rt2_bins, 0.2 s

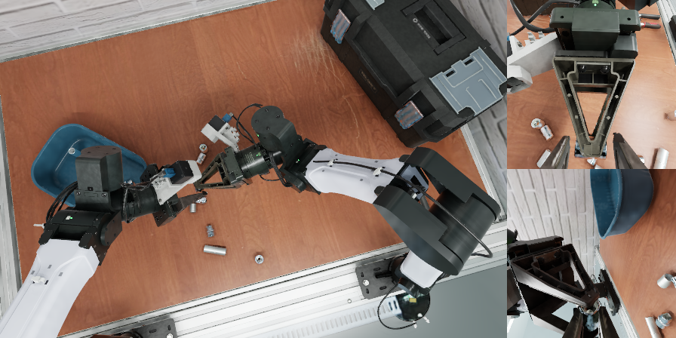R 280 69 131, -14 97 -19, 1 -19 -98, 15. L 280 80 134, 11 -80 -59, -99 -15 1, 36. Camera 153 -1 768, 20 -6 -98, -25 -97 0

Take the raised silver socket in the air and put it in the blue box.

0 128 128 129 128 128 128 255 127 128 128 128 128 128 211
